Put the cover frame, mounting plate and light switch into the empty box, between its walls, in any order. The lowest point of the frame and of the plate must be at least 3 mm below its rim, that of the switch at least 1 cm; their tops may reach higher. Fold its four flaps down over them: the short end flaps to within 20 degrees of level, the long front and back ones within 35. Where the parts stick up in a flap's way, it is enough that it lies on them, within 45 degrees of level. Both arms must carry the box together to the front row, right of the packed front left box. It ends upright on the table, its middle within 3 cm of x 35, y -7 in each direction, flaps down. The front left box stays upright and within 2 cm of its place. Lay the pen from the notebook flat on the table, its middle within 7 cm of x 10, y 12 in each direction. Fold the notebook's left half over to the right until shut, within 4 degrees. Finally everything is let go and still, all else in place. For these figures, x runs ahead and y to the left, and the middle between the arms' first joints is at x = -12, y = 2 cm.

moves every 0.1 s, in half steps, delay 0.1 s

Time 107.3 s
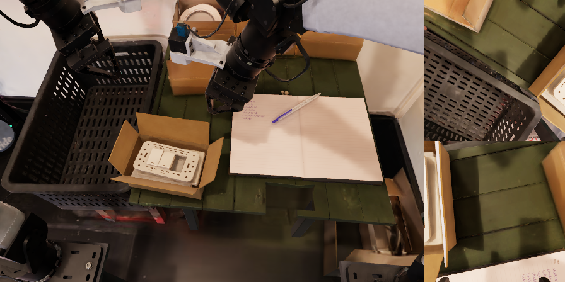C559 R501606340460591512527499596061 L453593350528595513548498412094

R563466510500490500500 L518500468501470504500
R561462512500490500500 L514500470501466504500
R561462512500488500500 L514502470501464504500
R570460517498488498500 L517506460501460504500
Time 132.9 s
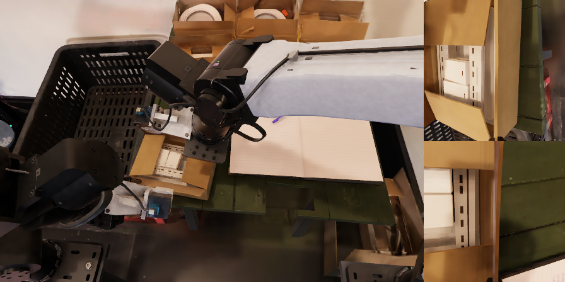C559 R492619325485593534519469593001 L464618305535580549482557420002

R482436500505496505500 L504448501
R488416502505496505499 L510430503
R494408503505496505499 L513426506
R511418511505496505499 L532438514502502498498
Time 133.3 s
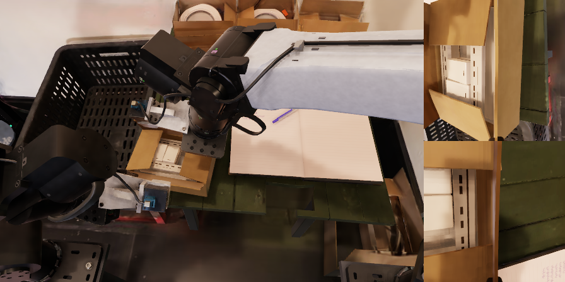C559 R492611325486593534519468593001 L464610305535580549483557419002

R526430519505496505499 L548450522
R545450530503494506499 L571470531502500498498
R556464534503492504499 L584482537
R551480529501492504499 L578488532505502495498
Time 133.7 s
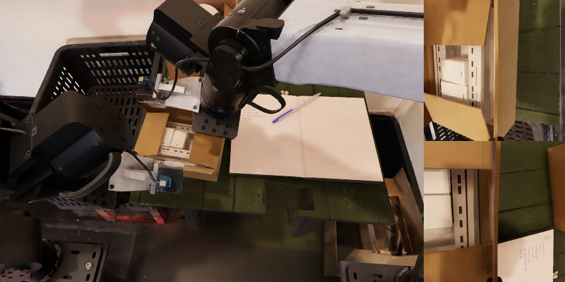C559 R499603329484592535519468593001 L472605309531581549483555418002

R554492531502492502499 L582486535505502493498
R554496535502490502499 L582484537505502493498
R554496537504490502499 L584484539505500493498
R555492539504490502499 L587486542505500493498
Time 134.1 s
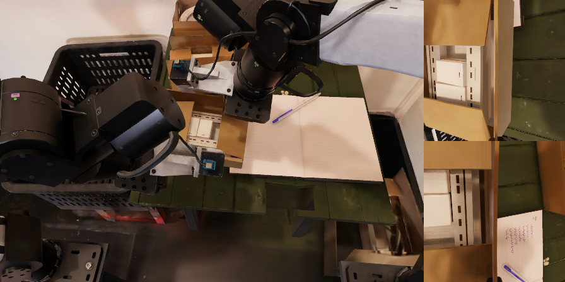C559 R511603335484593534518469593001 L484605314530582549484555418002

R555490541504488502499 L585488543505500493498
R549492541504488502499 L581488543505500493498
R551492543504488502499 L581488547505500495498
R550492547505488505499 L580488549505500495498
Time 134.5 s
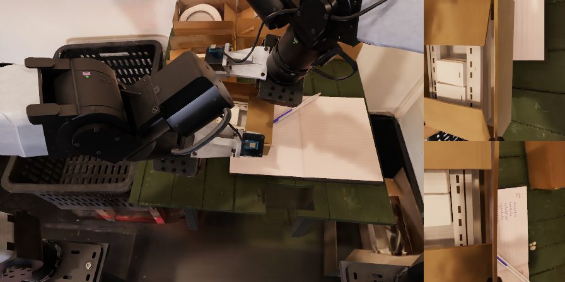C559 R522603341484593534516469594001 L495605320530581550486555418002

R546492546505488505499 L576488548505500495498
R546492550505488505499 L576490552505500495498
R543492554503488504499 L575490556503500494498
R539492554503488504499 L569490557503498494498
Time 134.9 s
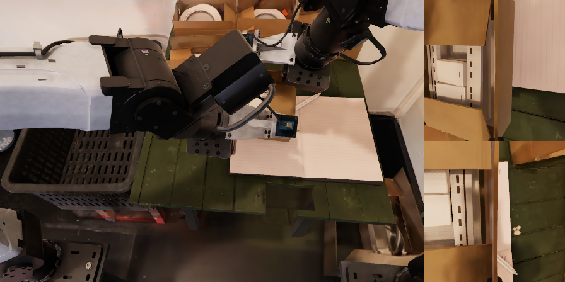C559 R534602349483592534516468594001 L507605327529582550486555418002

R536494561503486504499 L569490561503498494498
R534498565501486504499 L566492563503498494498
R530498562499486504499 L563490561503498494498
R526500566499486504499 L560492564503498494498
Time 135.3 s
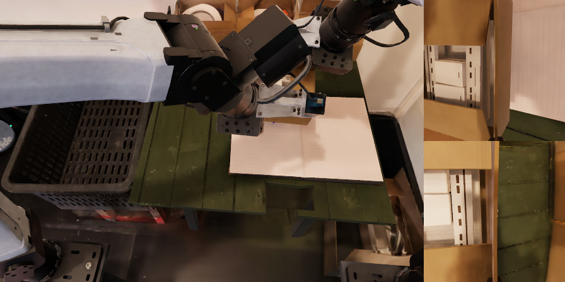C559 R543602359483592535514467593001 L517605337528581551488556418002

R523502568499486506499 L558494568503498494498
R515502556499488506499 L547494557
R504506561497488506499 L534498563
R493506570497488506499 L525498572501500496498
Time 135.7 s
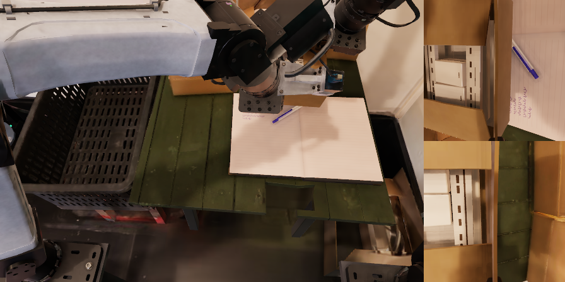C559 R550602368482592535512467594001 L524606346527581552490556418002

R488504559497490506499 L518496561
R480510564497490508499 L512502566
R474514563495492507499 L503506567
R475512553495492505499 L505502557503504494498
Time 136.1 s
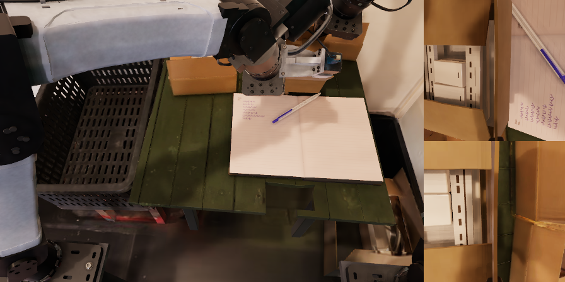C559 R549602379481592535510466594001 L524606356526581552491556418002

R475520549497494506499 L505508553503504494498
R476522543495494505499 L506510547501504494498
R476530543497494506499 L506520547501504494498
R476540541499494506499 L506530545503504494498
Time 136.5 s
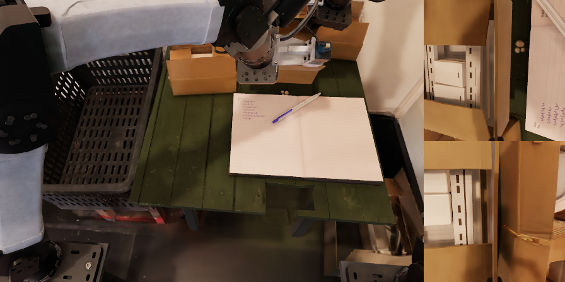C559 R547605387480592534509467594001 L522609364525581553491556418002

R481548524498494504499 L509536527501504494498
R482544518499494504499 L511536522503504492498
R482542512499494504499 L512534516503504492498
R483538510499494504499 L512528514503504494498
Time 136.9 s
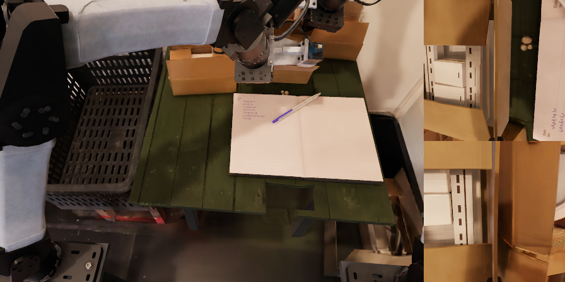C559 R547610389480592534509468594001 L522614366526582552491555417002

R485534510499494506499 L512524514503504494498
R485534508499494506499 L511522511503504494498
R485538506498494504499 L513524510503504492498
R483538506498494504499 L513526510503504494498
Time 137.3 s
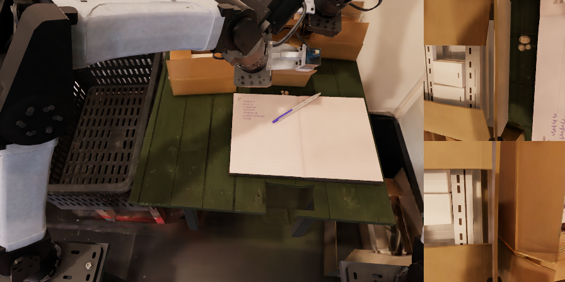C559 R547612389480592534509467594001 L522616367526582552491555417002

R483532506497494506499 L513520510503502494498
R483532506499494506499 L511518509503502494498
R483534506497494506499 L511518507503504494498
R483530504497494506499 L511516506503504494498
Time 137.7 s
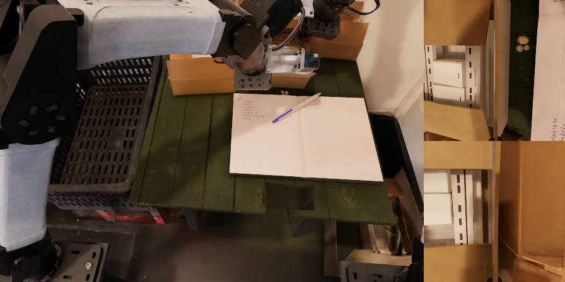C559 R547614390480592535509466594001 L522618367526581552491556418002

R484526500495494505499 L509516505503504494498
R482526500495494505499 L510514503503502494498
R480526497495494505499 L508514503
R480526497495494505499 L508514503
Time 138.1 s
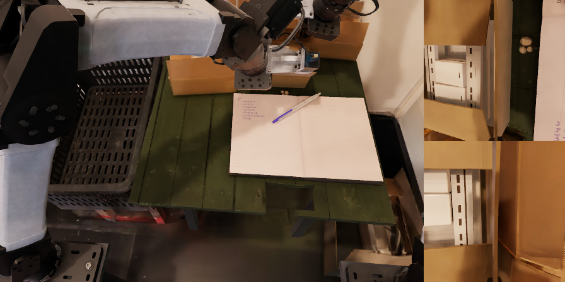C559 R547614391481591536509465593001 L522618368526581553492557418002

R482524498493494507499 L508514501
R484522496493496507499 L508514501
R482522496493496507499 L508514501
R480522495493494507499 L508514501
R480522495493494507499 L508514501
R482522496493494507499 L508514501
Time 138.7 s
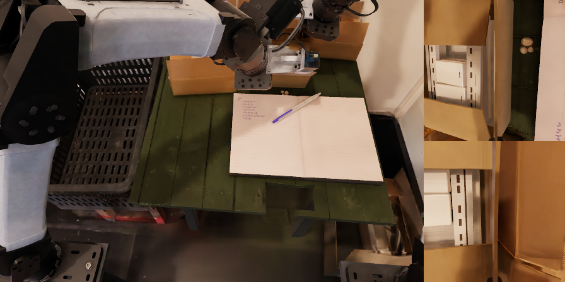C559 R548615391481591536509465593001 L522618368527580553492557418002

R480522495493494507499 L506514501
R481522493493494507499 L504512501
R479524493493494507499 L502510498
R479524493491494507499 L502510498
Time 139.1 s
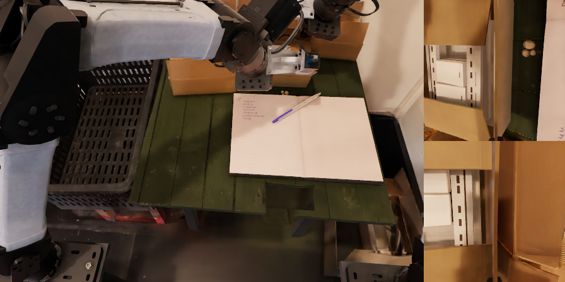C559 R548615391482591537509464593001 L523619368528579554492558419002

R479524493491494507499 L502510498
R481524493491494507499 L500508498
R481524493491494507499 L502508498
R481522493491494507499 L502508498
R481522493491494507499 L500510498
R481522493491494507499 L502510498
R481522493491494507499 L500510498
R481522493491494507499 L502510498
R481522491493494507499 L501510496
R481518489493496507499 L501510496
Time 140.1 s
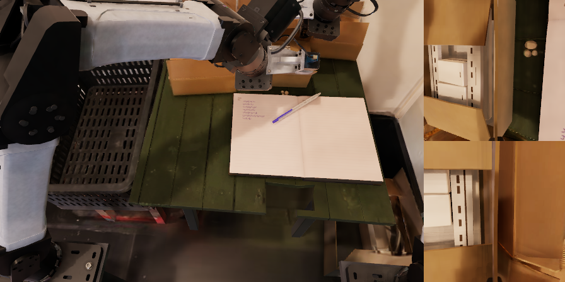C559 R548616392482591536509465593001 L523618369528579555492559420002

R481512488493496507499 L501510494
R481512488493496507499 L501510494
R481512488493496507499 L501510494
R481512488493496507499 L501510494
R481512488493496507499 L501510494
R481512488493496507499 L501510494
R481510488495496507499 L501510494
R483508490495496507499 L501510494
R483508490495496505499 L501510494
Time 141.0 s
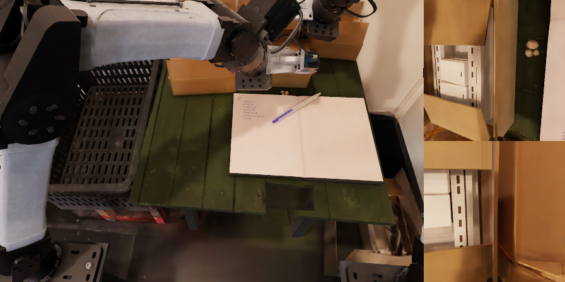C559 R548616392481591536509465593001 L523618369528579555493559420002

R483508490495496505499 L501508494
R483506490495496505499 L501508494
R483506490495496505499 L501508494
R483506490495496505499 L501508494
R483506490495496505499 L501510494
R483506490495496505499 L501508494
R483516490495496505499 L501518494
R485524490495496505499 L501526494
R485524490495496505520 L501526494496502501527
R485520488495496505520 L501526492494502501527
R491512489496498501514 L499522492496502503518
R517498510507504491500
